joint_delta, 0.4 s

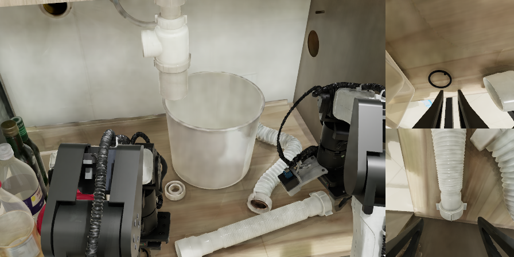R joints -18 122 93 -62 3 -118, 379 -301 73, -3 -5 -100, 98 18 -4, 94. L joints -13 112 68 -48 0 -1, 320 99 33, -4 1 -100, -20 -98 0, 25. Camera -162 88 772, 74 -13 -65, -17 -98 0

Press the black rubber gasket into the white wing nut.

R502518457566500501500 L505523498538497509501
